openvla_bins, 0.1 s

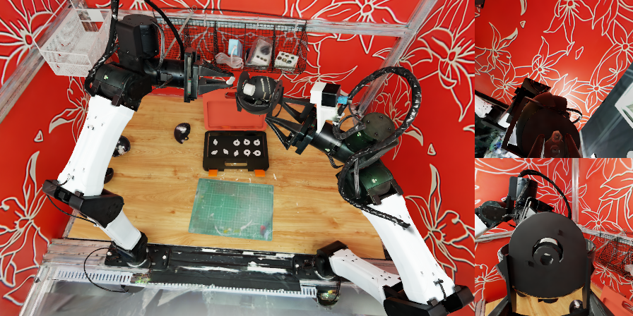R 85 -99 537, -86 -50 12, 48 -71 52, 59. L -22 -170 545, 99 8 12, 13 -84 -53, 16. Camera 897, 2 -54 -84

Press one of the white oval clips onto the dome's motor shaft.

129 127 128 127 129 129 126 128 128 128 128 128 128 30
